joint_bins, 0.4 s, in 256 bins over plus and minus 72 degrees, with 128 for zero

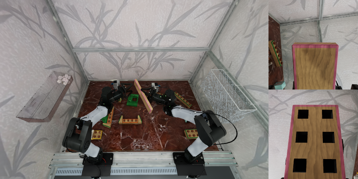R joints 27 96 51 51 -41 89, 362 2 282, 37 92 9, 13 5 -99, 63. L joints -15 89 50 40 42 -84, 397 81 288, 54 -84 2, -12 -5 99, 83. Camera -116 56 886, 64 0 -77, -1 -100 -1

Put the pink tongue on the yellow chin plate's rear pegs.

128 128 128 128 128 128 59 123 135 136 125 121 130 229
